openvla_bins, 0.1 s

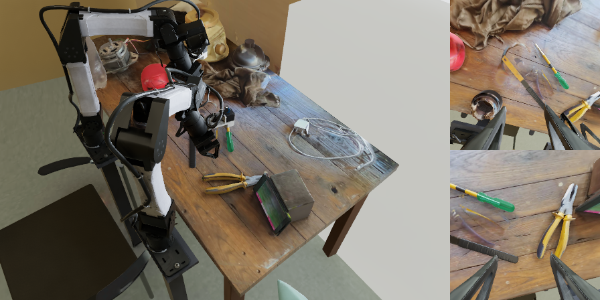R -48 -10 1076, 34 55 76, 42 64 -65, 77. L -115 -214 1135, 18 49 85, 83 38 -40, 55. Camera 891, 0 -66 -75

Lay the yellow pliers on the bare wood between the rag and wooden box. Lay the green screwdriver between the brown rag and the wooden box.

136 136 125 130 135 132 218 135 136 130 125 120 123 150
